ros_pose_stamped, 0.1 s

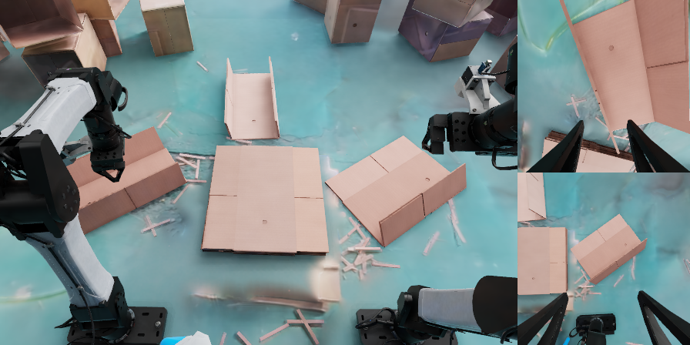R 267 -357 313, 46 -1 -89, -3 -100 0, 95. L 328 364 146, -9 15 -99, 96 28 -4, 60. Camera -118 2 755, 58 1 -81, 1 -100 0
right_pose: {position: {x: 0.2670, y: -0.3573, z: 0.3132}, orientation: {x: 0.972, y: -0.016, z: 0.235, w: 0.002}}
right_gripper: {position: 0.0946}
left_pose: {position: {x: 0.3283, y: 0.3639, z: 0.1457}, orientation: {x: -0.599, y: -0.796, z: -0.033, w: 0.078}}
left_gripper: {position: 0.0600}

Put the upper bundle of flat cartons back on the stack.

left_pose: {position: {x: 0.3217, y: 0.3647, z: 0.1350}, orientation: {x: -0.520, y: -0.848, z: 0.006, w: 0.100}}
left_gripper: {position: 0.0597}
